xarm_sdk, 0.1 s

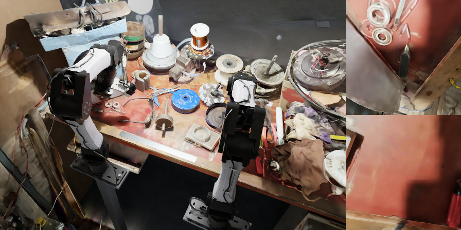R 291 -185 110, 1 -12 -99, 36 -93 11, 36. L 239 348 138, 6 35 -93, -92 -34 -19, 52. Camera -400 -253 999, 58 27 -77, 43 -90 0
right.set_servo_cartesian([291.1, -185.0, 110.5, 173.4, 2.1, 20.9])
right.set_gripper_position(335)
left.set_servo_cartesian([239.0, 348.4, 138.0, -168.6, 17.9, -66.2])
left.set_gripper_position(477)

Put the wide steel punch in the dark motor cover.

right.set_servo_cartesian([280.5, -223.1, 114.3, 170.7, 6.9, 22.0])
right.set_gripper_position(387)
left.set_servo_cartesian([234.7, 356.5, 121.4, -171.8, 22.6, -72.3])
left.set_gripper_position(421)
